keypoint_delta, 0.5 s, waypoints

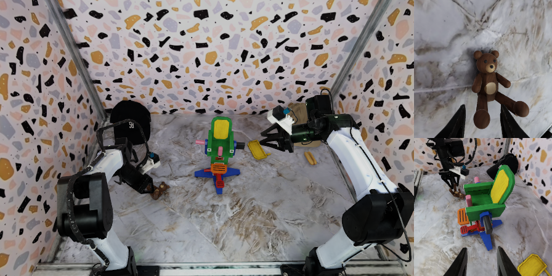R 208 573 495, -85 49 22, 24 -1 97, 33. L -210 804 429, 37 93 4, 76 -28 -59, 40. Camera 867, 2 76 65, 100 -3 0

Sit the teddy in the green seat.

R500500500499500496501500504 L500500500471511522529489478
